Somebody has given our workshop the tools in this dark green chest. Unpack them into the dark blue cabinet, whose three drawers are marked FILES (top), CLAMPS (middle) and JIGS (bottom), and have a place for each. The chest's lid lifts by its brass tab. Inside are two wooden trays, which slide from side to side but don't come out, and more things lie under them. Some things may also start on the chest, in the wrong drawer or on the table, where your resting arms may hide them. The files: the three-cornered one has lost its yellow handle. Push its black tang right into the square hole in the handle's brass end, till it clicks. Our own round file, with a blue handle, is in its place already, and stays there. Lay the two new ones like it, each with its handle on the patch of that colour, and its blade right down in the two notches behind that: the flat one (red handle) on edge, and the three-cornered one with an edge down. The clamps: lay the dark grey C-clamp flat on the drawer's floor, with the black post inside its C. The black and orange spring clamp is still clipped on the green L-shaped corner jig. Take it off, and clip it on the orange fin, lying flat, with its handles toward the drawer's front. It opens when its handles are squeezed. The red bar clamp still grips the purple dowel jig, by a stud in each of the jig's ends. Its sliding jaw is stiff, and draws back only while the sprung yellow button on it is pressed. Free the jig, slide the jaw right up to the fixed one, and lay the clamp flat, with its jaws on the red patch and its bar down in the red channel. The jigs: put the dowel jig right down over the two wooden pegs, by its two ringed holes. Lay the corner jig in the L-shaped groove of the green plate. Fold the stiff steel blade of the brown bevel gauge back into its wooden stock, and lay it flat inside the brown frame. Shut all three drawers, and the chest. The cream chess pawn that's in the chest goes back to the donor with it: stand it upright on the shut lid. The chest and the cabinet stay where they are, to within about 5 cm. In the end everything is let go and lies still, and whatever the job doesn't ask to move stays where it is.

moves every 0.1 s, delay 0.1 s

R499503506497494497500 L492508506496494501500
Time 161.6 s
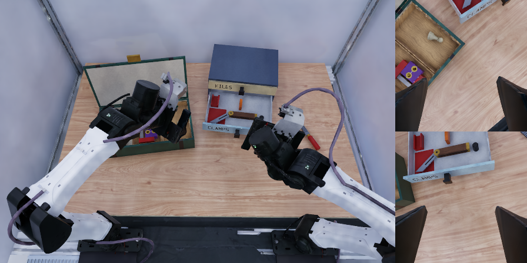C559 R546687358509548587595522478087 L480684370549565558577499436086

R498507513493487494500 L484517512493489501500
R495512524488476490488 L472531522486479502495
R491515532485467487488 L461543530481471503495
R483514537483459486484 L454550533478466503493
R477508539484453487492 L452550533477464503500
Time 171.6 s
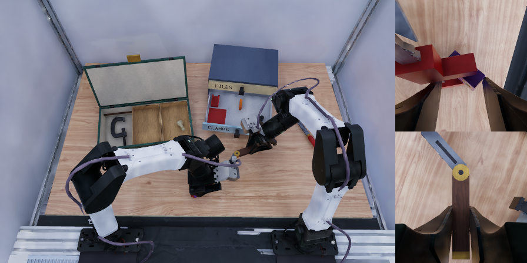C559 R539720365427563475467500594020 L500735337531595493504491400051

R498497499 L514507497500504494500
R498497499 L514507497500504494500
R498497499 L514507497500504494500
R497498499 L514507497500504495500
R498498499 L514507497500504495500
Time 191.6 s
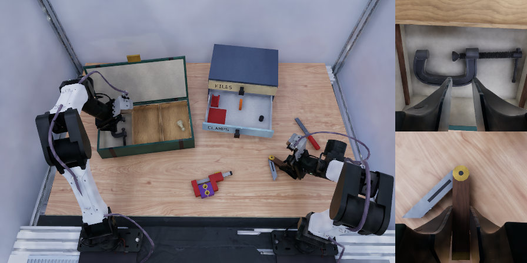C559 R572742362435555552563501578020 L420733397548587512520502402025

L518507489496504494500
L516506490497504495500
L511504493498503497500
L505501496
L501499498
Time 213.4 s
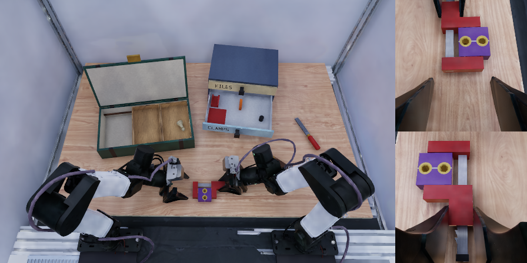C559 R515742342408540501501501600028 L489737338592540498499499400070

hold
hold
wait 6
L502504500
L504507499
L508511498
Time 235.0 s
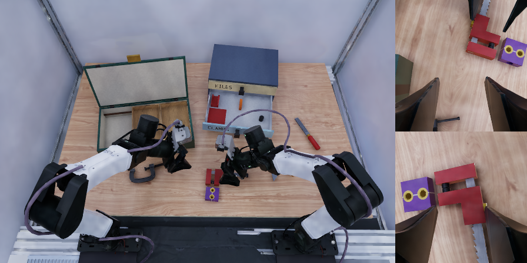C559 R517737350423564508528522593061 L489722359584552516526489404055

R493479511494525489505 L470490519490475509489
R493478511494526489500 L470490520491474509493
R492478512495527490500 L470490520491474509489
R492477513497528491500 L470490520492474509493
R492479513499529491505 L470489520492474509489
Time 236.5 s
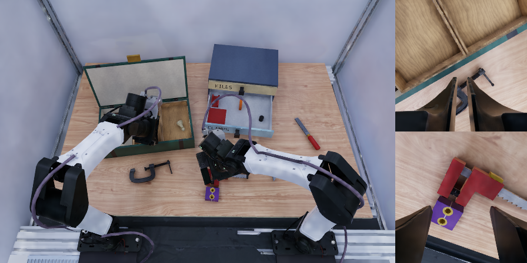C559 R512732347481591536595507532075 L459722377528585545594485470010

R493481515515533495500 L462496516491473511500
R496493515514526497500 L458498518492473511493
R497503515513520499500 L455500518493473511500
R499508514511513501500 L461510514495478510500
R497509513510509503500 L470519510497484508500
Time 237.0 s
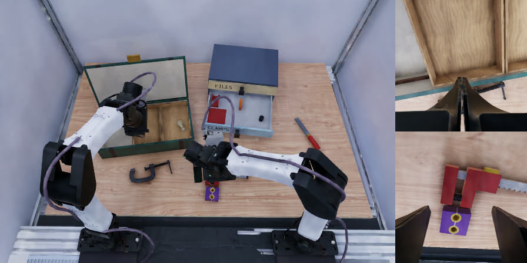C559 R511733347501590544600496506078 L446724385505591540600494502000

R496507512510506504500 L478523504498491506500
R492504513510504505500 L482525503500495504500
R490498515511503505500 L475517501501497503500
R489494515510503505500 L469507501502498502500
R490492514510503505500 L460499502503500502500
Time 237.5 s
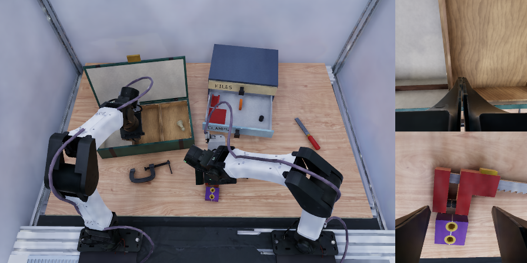C559 R512738347504589545600494502078 L439734384496593536599499513000

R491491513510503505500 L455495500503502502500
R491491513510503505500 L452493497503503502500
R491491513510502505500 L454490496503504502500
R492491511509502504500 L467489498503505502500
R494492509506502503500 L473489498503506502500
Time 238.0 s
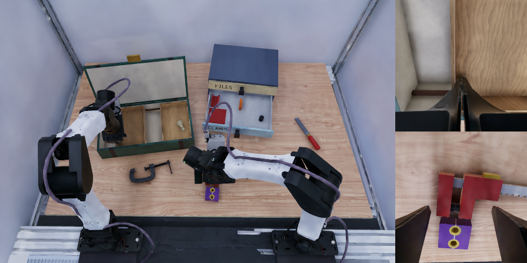C559 R511738349504588548600496500078 L422735383495593536598499518000

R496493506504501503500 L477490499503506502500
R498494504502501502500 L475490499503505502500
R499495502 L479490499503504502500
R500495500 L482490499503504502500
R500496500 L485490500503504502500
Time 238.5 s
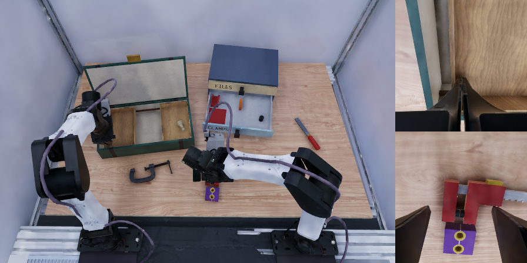C559 R510737350503585552600498499078 L414735382495593536599499517000

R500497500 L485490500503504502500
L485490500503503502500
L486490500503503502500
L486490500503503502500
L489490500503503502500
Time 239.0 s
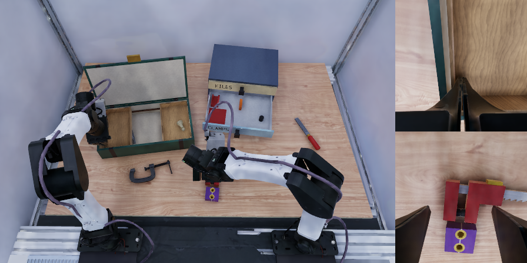C559 R510736351502585553600499499078 L410735382495593536599499516000

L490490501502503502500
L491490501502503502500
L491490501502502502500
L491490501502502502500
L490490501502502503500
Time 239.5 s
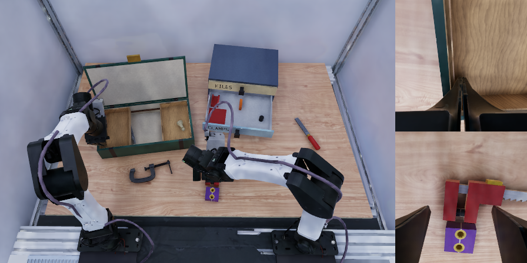C559 R510736351502585552600498499078 L410735382497593537599497514000

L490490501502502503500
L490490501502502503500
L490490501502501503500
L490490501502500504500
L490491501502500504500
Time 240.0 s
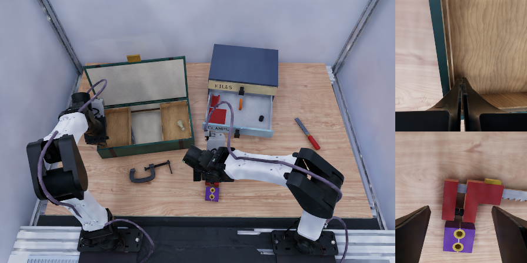C559 R510736350503585552600498499078 L410735382499593537599496512000

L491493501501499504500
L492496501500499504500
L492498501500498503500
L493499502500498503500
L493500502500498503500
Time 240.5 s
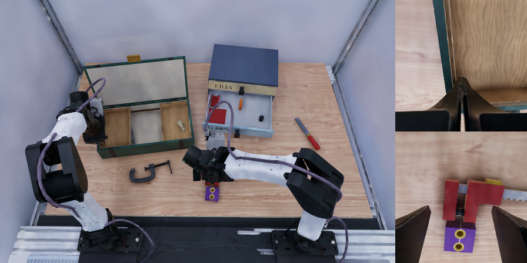C559 R510736351502585552600498499078 L409733382499592538599496511000

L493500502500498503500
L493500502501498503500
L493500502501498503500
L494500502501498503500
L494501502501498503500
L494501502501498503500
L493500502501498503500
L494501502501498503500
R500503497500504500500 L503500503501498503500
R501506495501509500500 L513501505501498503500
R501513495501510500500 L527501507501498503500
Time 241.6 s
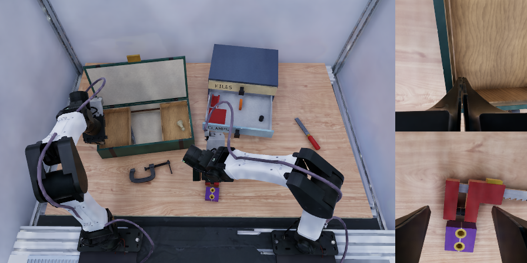C559 R510736350502585552600499497078 L409733382498593538599497511000

R502521495501510499500 L541501509
R505522498501508498500 L545501509
R506520501502506497500 L555502509502500494500
R506518502503504498500 L558503508501499492500
R506515502503502498500 L558503508501499491500
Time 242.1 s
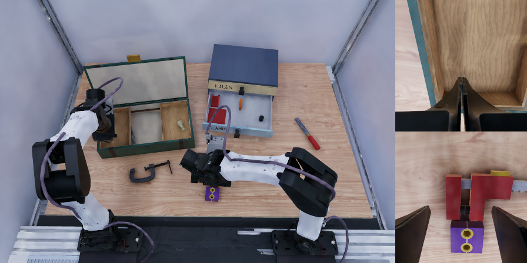C559 R508740348505586550599501490078 L416732383488592538599508512000

R508514502503502497500 L558504507500499491500
R508512501502501496500 L557508504499499491500
R509512501502501496500 L558511502497499491500
R509511501502501496500 L562514500496499491500
R509511501502501496500 L564516499495499491500
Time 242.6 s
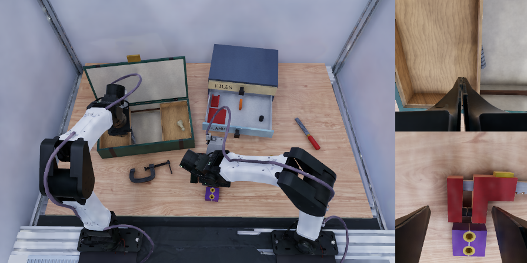C559 R508741349504586550599502489078 L429729388488590543599507512000

R508509501502501496500 L565516497494499491500
R505506501502501497500 L565516496494499492500
R502502501 L561516495493499492500
L558516493493499493500
L550517490493499493500
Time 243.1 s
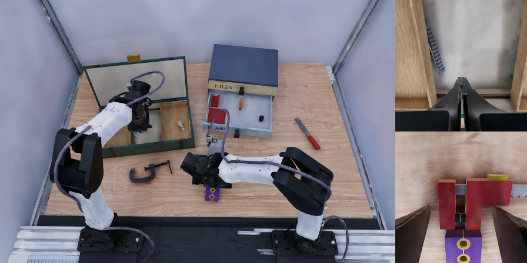C559 R510744349508585552599498488078 L446729392490589544599506512000

L545517489493499493500
L538517487492499493500
L535517487492499494500
L531517486493500494500
L530518485493501494500
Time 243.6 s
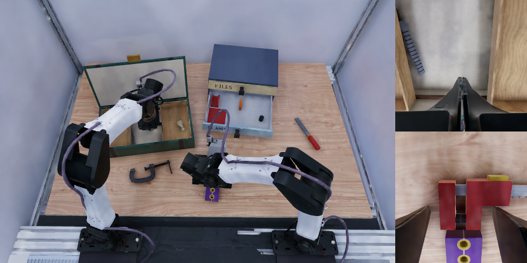C559 R510743349508585552599498488078 L453729394489589544599505514000

L527518484492501494500
L526518485492501494500
L521516484492501494500
L516514483493502494500
L509501482493502494500
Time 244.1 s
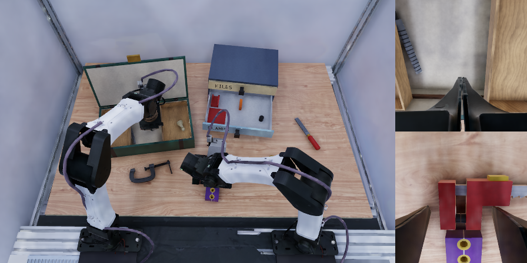C559 R510743349508585552599498488078 L454729394489589544599505515000

L502489481493502494500
L492482487496500490500
L487476496501499486500
L495483499501500485500
L498492503503501483500
